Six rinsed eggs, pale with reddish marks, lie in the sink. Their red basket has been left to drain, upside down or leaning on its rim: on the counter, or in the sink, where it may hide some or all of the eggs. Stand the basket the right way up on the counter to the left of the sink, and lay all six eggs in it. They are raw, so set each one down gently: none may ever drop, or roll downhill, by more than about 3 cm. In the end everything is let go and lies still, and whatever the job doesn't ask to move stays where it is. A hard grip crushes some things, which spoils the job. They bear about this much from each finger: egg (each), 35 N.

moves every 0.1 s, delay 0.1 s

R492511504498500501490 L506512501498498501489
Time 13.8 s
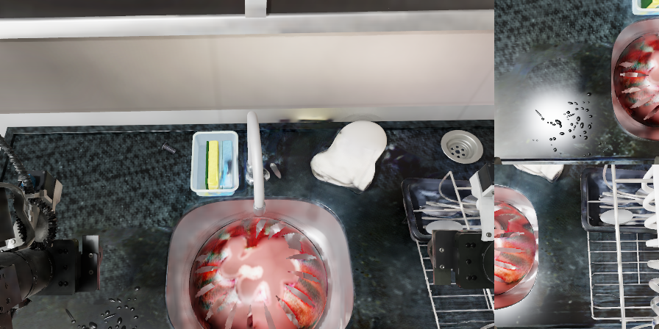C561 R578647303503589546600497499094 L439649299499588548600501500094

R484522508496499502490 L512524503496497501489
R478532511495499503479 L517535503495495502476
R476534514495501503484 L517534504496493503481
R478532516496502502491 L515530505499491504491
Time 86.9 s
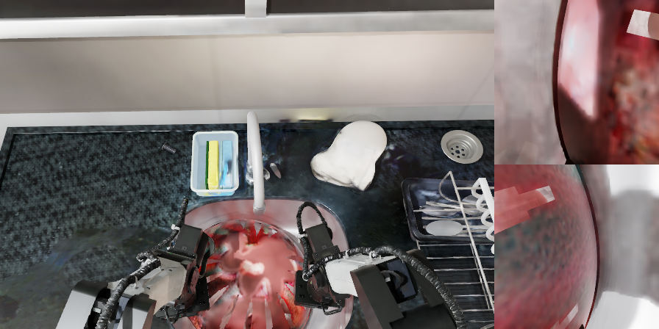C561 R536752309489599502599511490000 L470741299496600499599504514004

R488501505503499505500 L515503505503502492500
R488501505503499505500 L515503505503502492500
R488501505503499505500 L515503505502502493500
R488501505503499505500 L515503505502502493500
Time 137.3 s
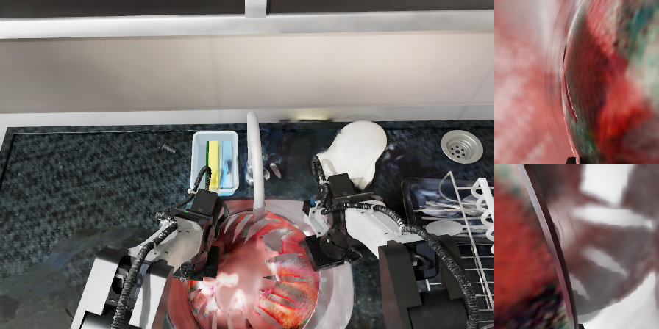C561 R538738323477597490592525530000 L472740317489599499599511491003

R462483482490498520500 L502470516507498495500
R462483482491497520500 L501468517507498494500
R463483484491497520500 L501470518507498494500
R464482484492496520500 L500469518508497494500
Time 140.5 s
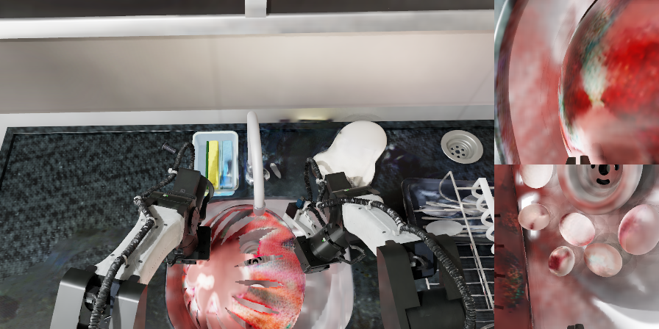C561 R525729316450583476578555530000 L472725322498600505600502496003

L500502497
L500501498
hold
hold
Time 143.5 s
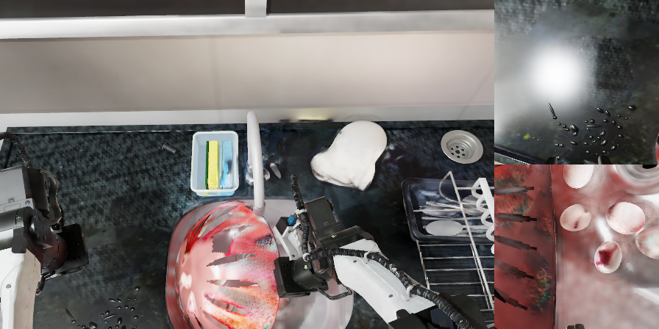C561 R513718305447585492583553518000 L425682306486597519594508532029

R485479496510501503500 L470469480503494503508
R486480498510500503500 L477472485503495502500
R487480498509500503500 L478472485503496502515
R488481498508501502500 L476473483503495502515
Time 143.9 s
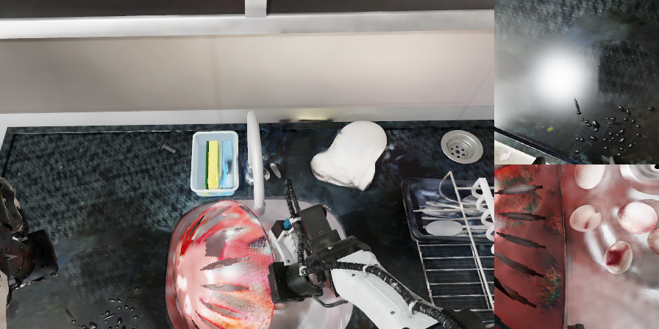C561 R511716303446584496582553519000 L416675301481596522592509539044

R488481496508501502500 L470471480504493502508
R489481497508500502500 L478474484504495502500
R489482497508500502500 L480473485504496502515
R489482498509501502500 L479473484504496501515
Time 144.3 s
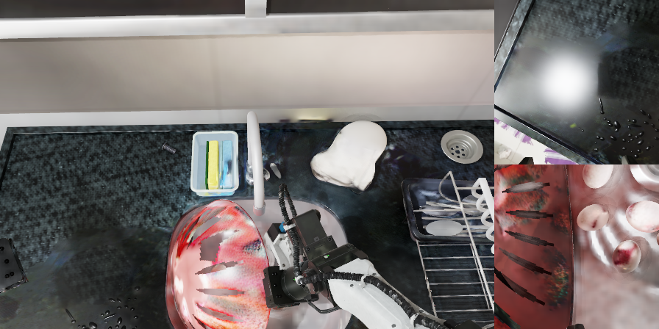C561 R509715301446584497583553519000 L406670296477595523588510547055

R488482497509501503500 L473470481505494501507
R489482498509500503500 L479475485505495501500
R489482501509500503500 L481476486505497501515
R489482502509501503500 L481476486505497500515
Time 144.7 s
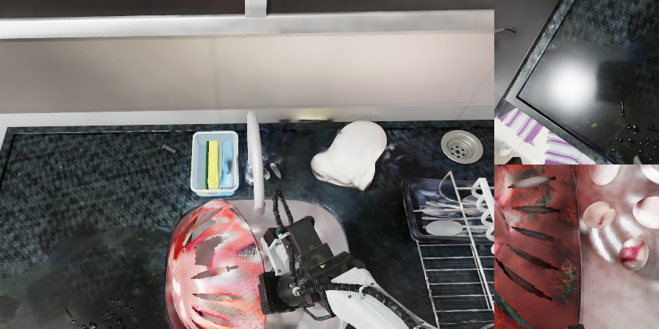C561 R507714299447585499583553519000 L396662289471593523583512555073

R488481501510501503500 L475471483507495501508
R489481502510500503500 L480477488506496501500
R489480504510500504500 L481481489505497500511
R489481506511501504500 L479482488505497499510
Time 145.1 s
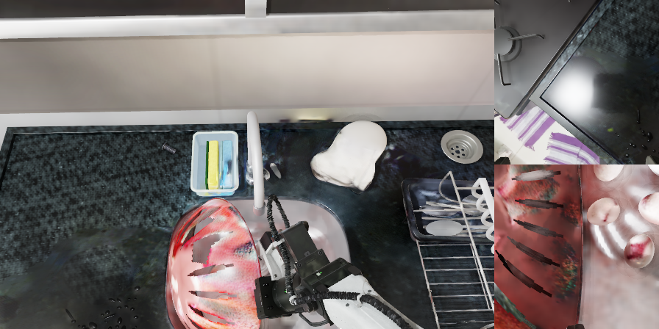C561 R505713297447585500583552519000 L389655283465590526578513561084

R487480505511500504500 L473478485506495500505
R487480505511500504500 L477484490505496499500
R486479506511500504500 L482489494504498498500
R487480506511500504500 L485491496504499498500
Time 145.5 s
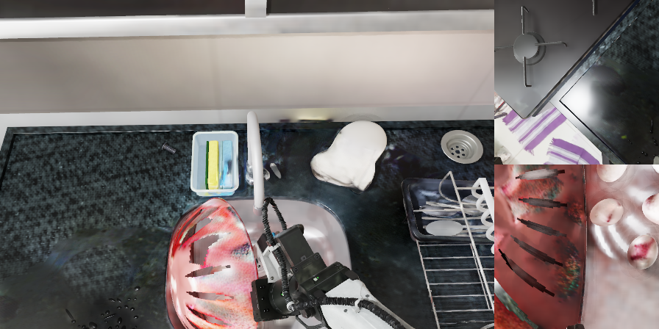C561 R504713296447585501584551519000 L381648276460587527573513567093

R487480506511500505500 L484491495504498498500
R488480506510500505500 L486492496504499499500
R489480507510500505500 L490495500504500498500
R487480507511500504500 L495499504503501497500
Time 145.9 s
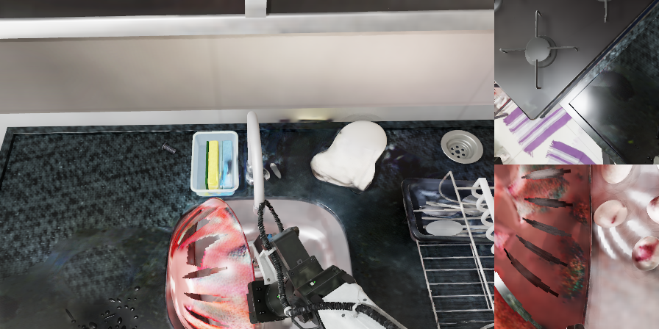C561 R502712296447585503584551519000 L376645273457586527570512571093

R485479506512500505500 L497500507503502497500
R485479506512500505500 L498501507502502497500
R486480507512500505500 L498500507502502498500
R491480509512501506500 L497500507502501498500
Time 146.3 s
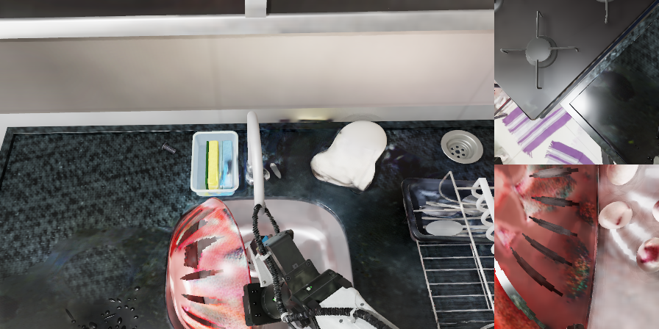C561 R500712295447585505584551520000 L375644272458586528570511571093

R494481509512500507500 L498501506
R497481510512500507500 L499501504
R499480512512500508500
R499480512512500508500
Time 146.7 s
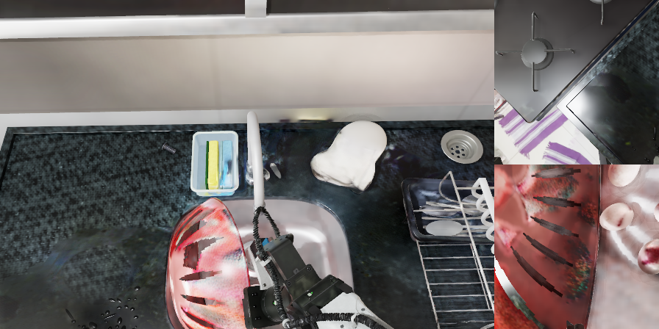C561 R500712294447584506583551521000 L374645274459586529571510570093

R498479511511499508500
R495478511511498507500
R493478510511498507500
R493478509510498507500
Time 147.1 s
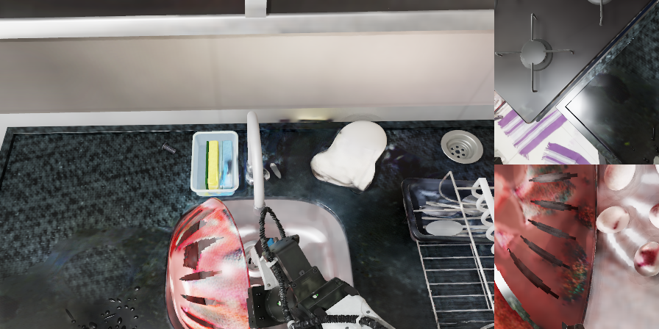C561 R502712295446584508583552520000 L374644274459586530571509570093

R493479508510498507500
R493479508509498507500
R494481507508498506500
R496488506506499504500
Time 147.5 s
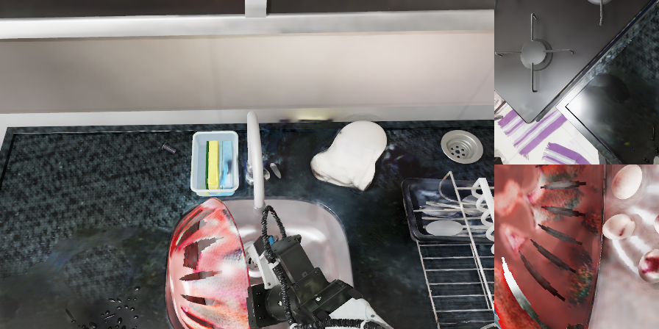C561 R500709296442581512581554524000 L374644274459586530571509570093

R498496503503499501500
hold
hold
hold
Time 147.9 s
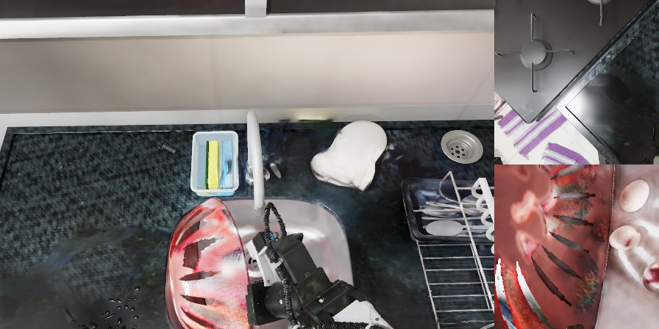C561 R500707297440579515579555527000 L374644274459586530571509570093

R499495500502499505500
R498490501505498509500
R498485501507496514500
R496481503508495516500
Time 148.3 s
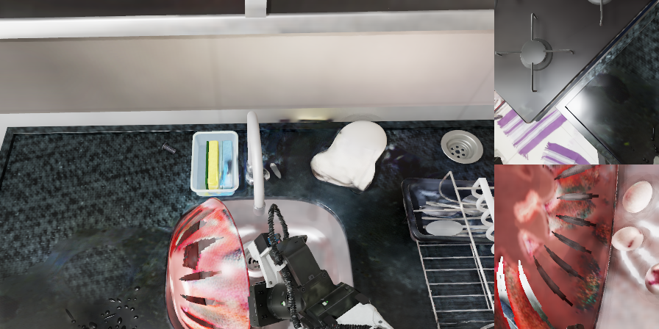C561 R500706297437576516577558528000 L374644274459586530571509570093

R494482503509494518500
R493484503509494518500
R495488502509493519514
R496488503510493520509
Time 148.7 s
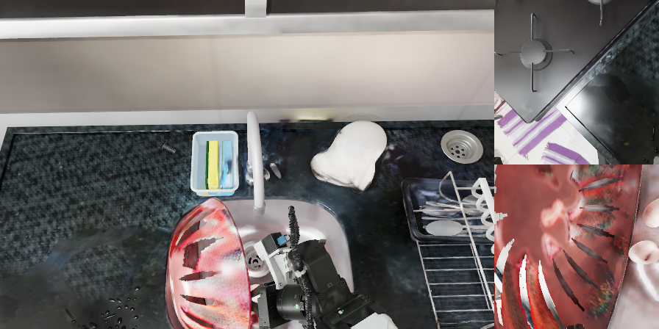C561 R500704297425564517566567535001 L374644274459586530571509570093

R498489503510492521513
R499491503509491521505
R499494502508491519512
R500497501507491517509
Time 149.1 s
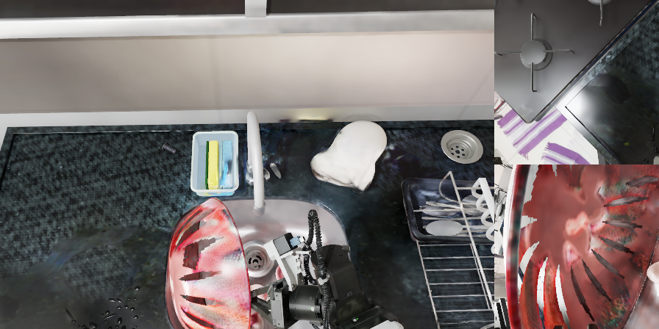C561 R502701298415549519552574542015 L374644274459586530571509570093

R500496498507492515507
R500494498506493514500
R500493497505493512500
R500492496503494511500
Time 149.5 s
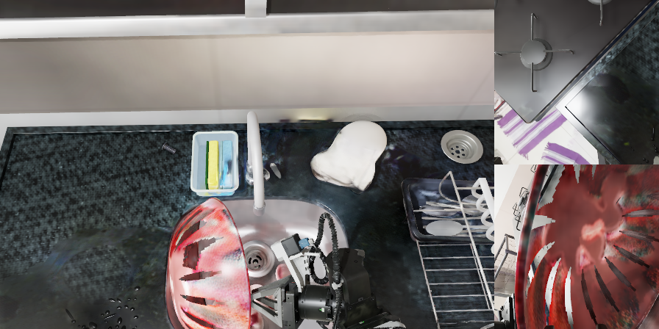C561 R503701298407534516537578551025 L374644274459586530571509570093

R501492495502495509500
R501493492500495508500
R500497494498496505500
R500500496497497503500
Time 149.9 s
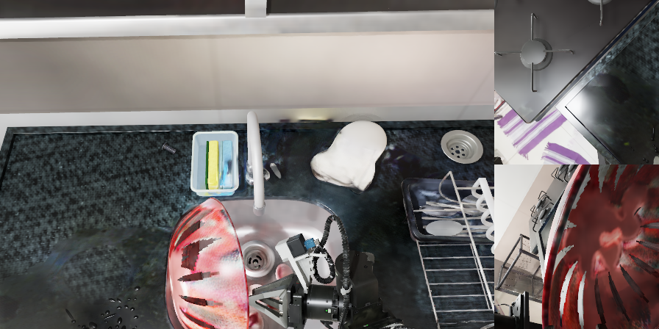C561 R504697297404525513528577557025 L374644274459586530571509570093

R500503497496498501500
R500505498496499501500
R500506499496500500500
R500506499496500500500
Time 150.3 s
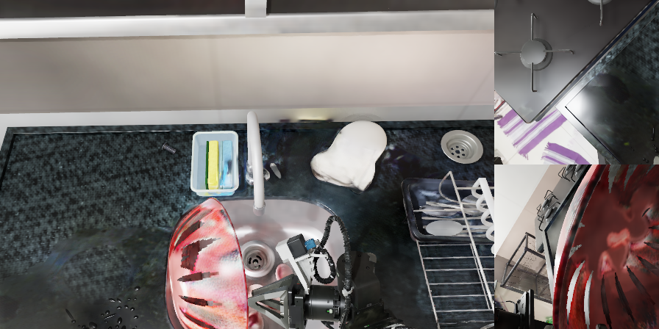C561 R504696296403523512525578558025 L374644274459586530571509570093

R500507499496500500500
R500506499496500500500
R500503500
hold
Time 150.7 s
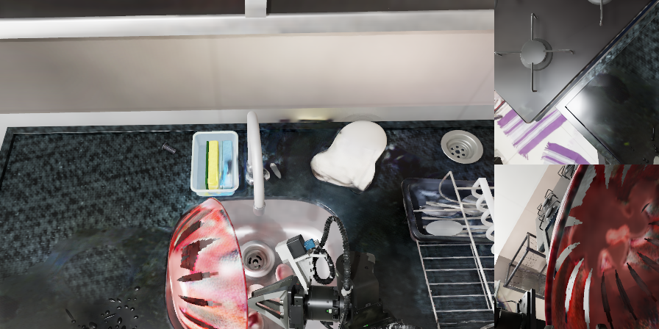C561 R504697296403523511525579556025 L374644274459586530571509570093

hold
hold
R502498499501500500506
R504496497501500500506
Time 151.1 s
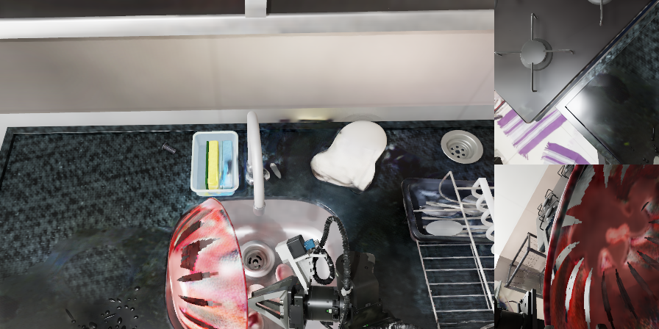C561 R504697296403523511525580555025 L374644274459586530571509570093

R504493495501499500508
R504489493501499501505
R500486491502497502500
R498486490501496503500
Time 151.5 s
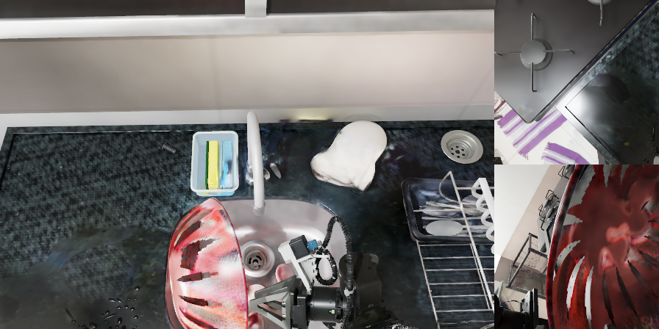C561 R505697295403523511525580554035 L374644274459586530571509570093

R493490493500495504500
R488492495501495505500
R485493498502495506500
R484497499501495505500
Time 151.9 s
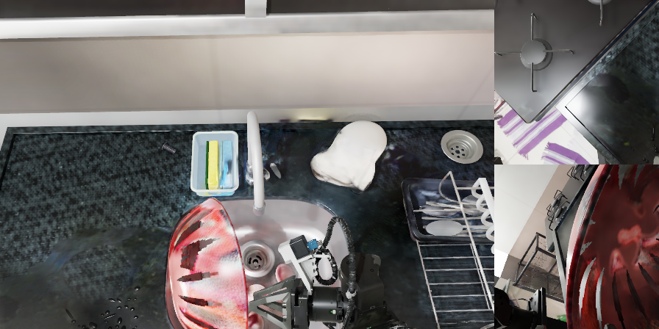C561 R504695294402519508520581555035 L374644274459586530571509570093

R485495500502495505500
R486493502504496505494
R486492504505496504494
R487492505505497504500
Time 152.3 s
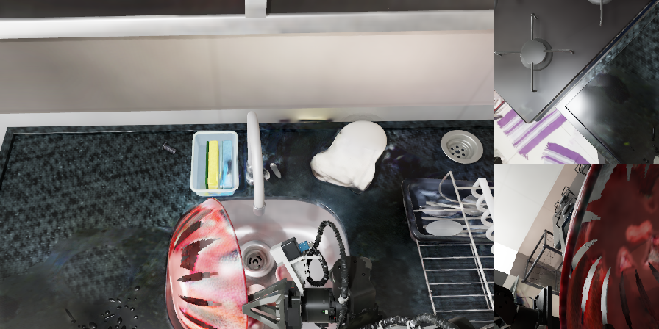C561 R501697293401516504515583553032 L374644274459586530571509570093

R487491506505497504500
R488492505504498503500
R490492504504498502492
R492491504504499502492
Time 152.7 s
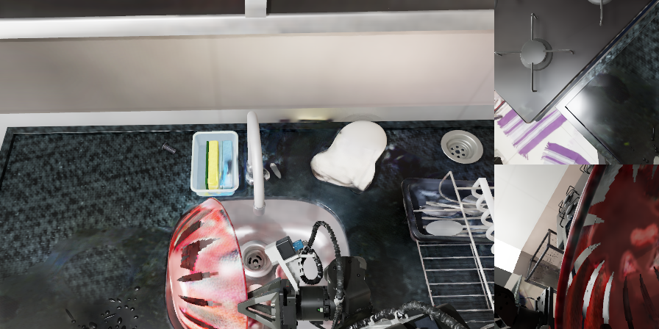C561 R499697294401514502512583554028 L374644274459586530571509570093

R494492504504499502500
R494493504504499501500
R494494504503499501500
R495496503
